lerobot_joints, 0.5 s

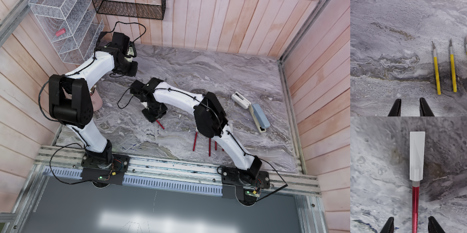R joints 63 141 125 -74 0 18, 221 117 32, 0 0 -100, 70 -71 0, 34. L joints -7 95 74 -41 -1 0, 405 260 142, 48 -4 -88, -11 -99 -1, 21. Camera -192 -1 850, 47 3 -88, 11 -99 2
{"right_j1.pos": 62.8, "right_j2.pos": 141.1, "right_j3.pos": 125.1, "right_j4.pos": -74.1, "right_j5.pos": -0.1, "right_j6.pos": 17.8, "right_grip.pos": 36, "left_j1.pos": -6.9, "left_j2.pos": 94.9, "left_j3.pos": 74.4, "left_j4.pos": -41.2, "left_j5.pos": -0.6, "left_j6.pos": 0.0, "left_grip.pos": 22}

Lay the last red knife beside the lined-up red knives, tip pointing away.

{"right_j1.pos": 62.9, "right_j2.pos": 141.8, "right_j3.pos": 121.8, "right_j4.pos": -70.2, "right_j5.pos": -0.1, "right_j6.pos": 17.9, "right_grip.pos": 38, "left_j1.pos": -6.9, "left_j2.pos": 94.9, "left_j3.pos": 74.4, "left_j4.pos": -41.2, "left_j5.pos": -0.6, "left_j6.pos": 0.0, "left_grip.pos": 23}
